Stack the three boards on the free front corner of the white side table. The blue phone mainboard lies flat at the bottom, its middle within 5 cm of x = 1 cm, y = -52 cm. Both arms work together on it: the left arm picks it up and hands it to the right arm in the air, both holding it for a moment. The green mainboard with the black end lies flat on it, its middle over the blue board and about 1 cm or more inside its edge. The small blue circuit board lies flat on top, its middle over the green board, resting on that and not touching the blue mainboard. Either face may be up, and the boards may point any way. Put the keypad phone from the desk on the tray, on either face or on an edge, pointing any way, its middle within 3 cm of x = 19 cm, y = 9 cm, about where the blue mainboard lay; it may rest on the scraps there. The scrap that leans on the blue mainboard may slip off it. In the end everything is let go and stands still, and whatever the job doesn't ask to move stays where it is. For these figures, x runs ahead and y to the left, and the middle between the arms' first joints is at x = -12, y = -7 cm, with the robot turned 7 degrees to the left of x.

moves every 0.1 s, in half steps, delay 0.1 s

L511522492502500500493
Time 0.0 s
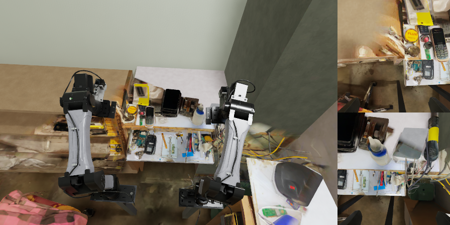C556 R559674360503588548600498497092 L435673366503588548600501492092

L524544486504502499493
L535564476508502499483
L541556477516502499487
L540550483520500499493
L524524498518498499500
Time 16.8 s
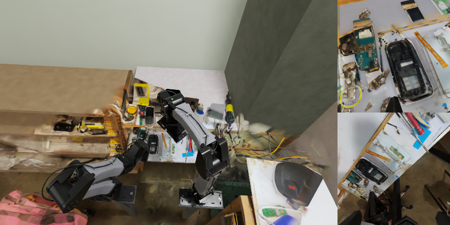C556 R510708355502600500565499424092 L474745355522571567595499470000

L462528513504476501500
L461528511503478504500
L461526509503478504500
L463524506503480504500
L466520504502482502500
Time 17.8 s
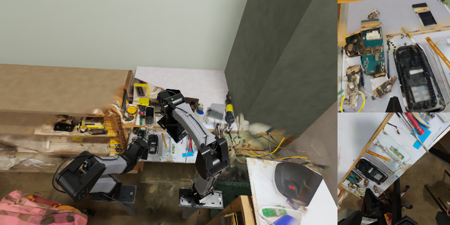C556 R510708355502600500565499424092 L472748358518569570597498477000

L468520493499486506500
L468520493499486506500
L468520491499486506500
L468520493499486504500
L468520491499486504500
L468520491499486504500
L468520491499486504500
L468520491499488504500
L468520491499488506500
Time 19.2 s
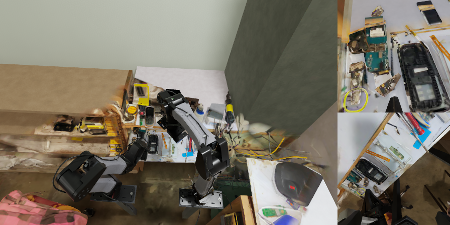C556 R510708355502600500565499424092 L471749358515569570598499480000

L481512497499492504500
L483512497499492504500
L483512497499492504500
L483512497499492504500
L483510497501492504500
L483510497501492504500
L485508496500494502500
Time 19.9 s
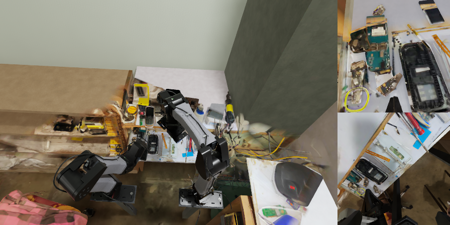C556 R510708355502600500565499424092 L470749358514570570598499481000

L487508496
L487508496
L487508496
L488516512494496503500
L489524528488496504500
L494530536487498504500
L511522541492504499500
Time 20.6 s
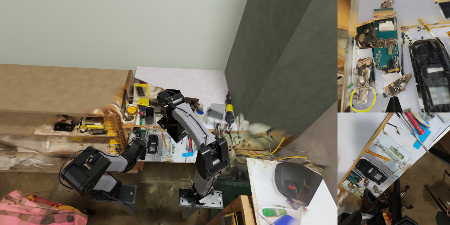C556 R510708355502600500565499424092 L466753359508573567599502486000

L517518528499508496500
L514520512501508496500
L512520502501508496500
L508522497502506498500
L502520489
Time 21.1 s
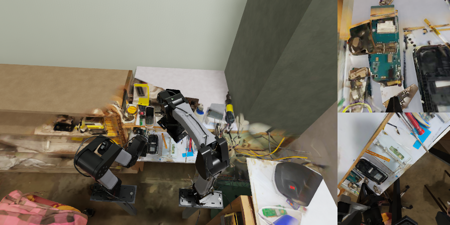C556 R510708355502600500565499424092 L468756364509574567599501486000

L497520484496506501500
L491522469490506504500
L485522460487506504500
L480522453483506505500
L477522445481506505500
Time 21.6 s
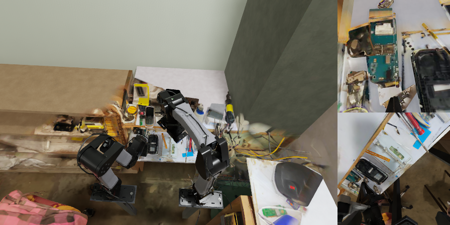C556 R510708355502600500565499424092 L468756364510572568599499486000

L474522441477504508500
L472522442477504508500
L472522442477504506500
L472522442477504506500
L472522444477504506500
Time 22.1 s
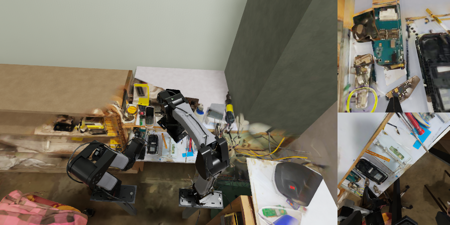C556 R510708355502600500565499424092 L465756359509577563599500485000

L475520445479504506500
L478522453481504505500
L483522460483504505500
L489506469487504504500
L492486477488504504500
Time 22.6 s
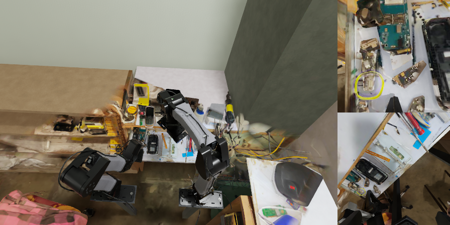C556 R510708355502600500565499424092 L462757354508581559599500486000

L497470492496504501500
L501464504500504502500
L506478525510504500500
L509492543522506498500
L514498562534504496500
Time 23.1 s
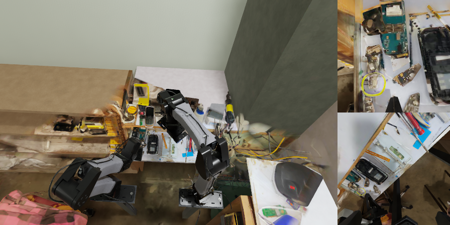C556 R510708355502600500565499424092 L463751355509579561599500485000

L519496578545504492500
L520488582551504491500
L519472588557502490500
L516470574551502491500
L511480553537500494500
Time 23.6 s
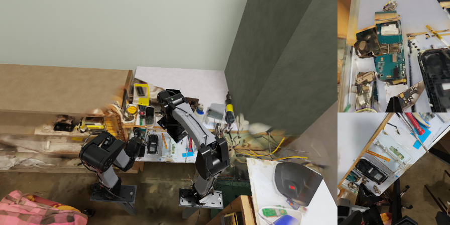C556 R510708355502600500565499424092 L466756367513566574599500484000

L503490530526500496500
L498500514518500499500
L494508503512500500500
L491516493507500503500
L488516488
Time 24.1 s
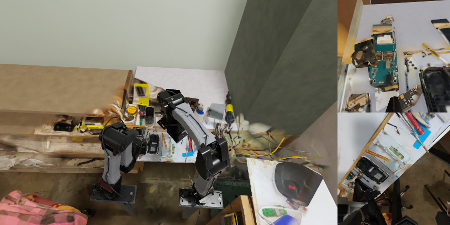C556 R510708355502600500565499424092 L468757372516554582599497483000

L487516486497500507500
L487516474489500508500
L488518464484500511500
L488518455480500512500
L490518451477500510500
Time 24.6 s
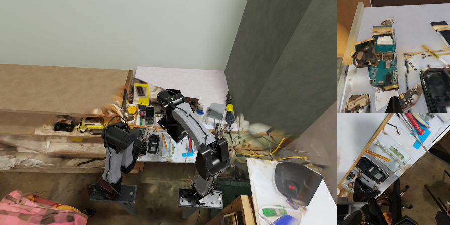C556 R510708355502600500565499424092 L467756372515554583599497483000

L489518449475498510500
L489518449475498508500
L487520447473496509500
L485526444473496511500
L482528452477496510500
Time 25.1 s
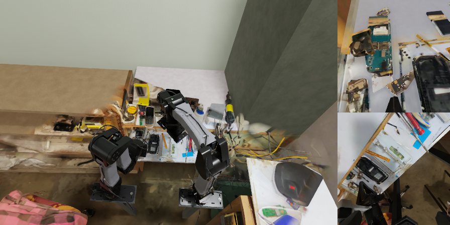C556 R510708355502600500565499424092 L469755366516561577598498482000

L482528463481496509500
L480510475483496509500
L483486485487496506500
L486472490489496506514
L488472492487498506511
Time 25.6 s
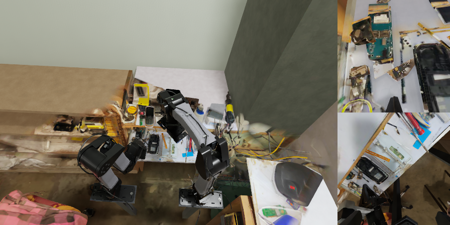C556 R510708355502600500565499424092 L468754363514567573598499483001

L486490486483498507523
L481502481481498507514
L485508480481498507524
L489504484485498505516
L496496488488500502524
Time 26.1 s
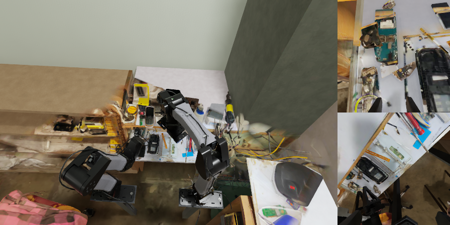C556 R510708355502600500565499424092 L466750362510570570599501485037

L496492490492500499516
L499492494494500499509
L499496496493500497500
L502498498495500497500
L504496499
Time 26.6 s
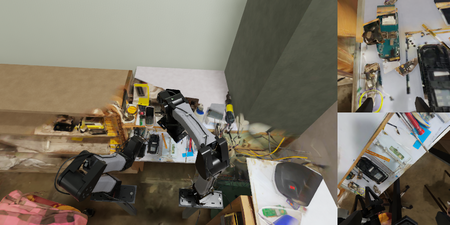C556 R510708355502600500565499424092 L465749361509573568599502485057

L506494501
L506494501
L506494501
L506494501
L506494501
L504496501
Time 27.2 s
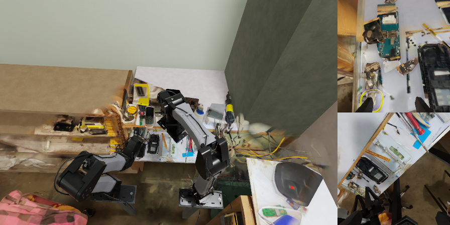C556 R510708355502600500565499424092 L465749361509573568599502485057

hold
hold
hold
hold
hold
hold
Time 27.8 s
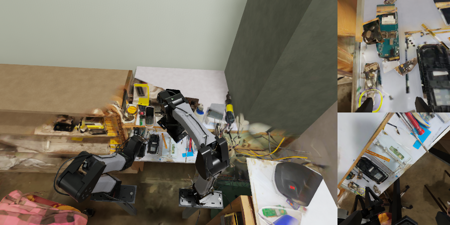C556 R510708355502600500565499424092 L465749361509573567599501485057

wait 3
L498500502502508510500
L498498502503518520500
L501498504505528528492
L503498504506534534492
L503498504506536536490
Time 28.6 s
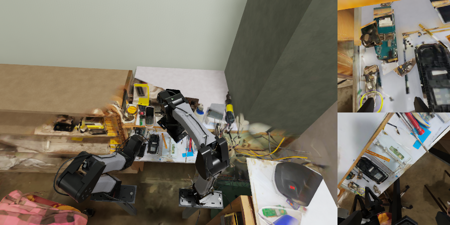C556 R510708355502600500565499424092 L465748361510573568598506479052

L505500503506538537494
L504500501506538537491
L504502501507538539494
L504502501507538539491
L505502503505538540494
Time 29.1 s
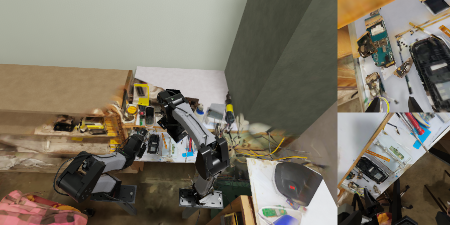C556 R510708355502600500565499424092 L466747362510572569589523462037

L505502503505538542491
L504504501505538542494
L504508499505538542492
L502510498505538544494
L502510498505538544491
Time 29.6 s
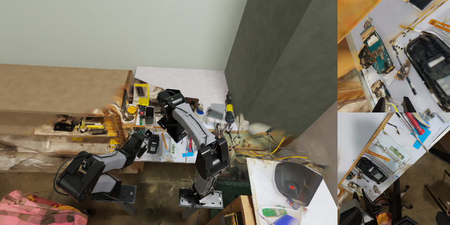C556 R510708355502600500565499424092 L467746364511571569574540447024

L504506499505538542494
L502506502507538541492
L503506504507538543494
L505506503507538543493
L507502505509538541500
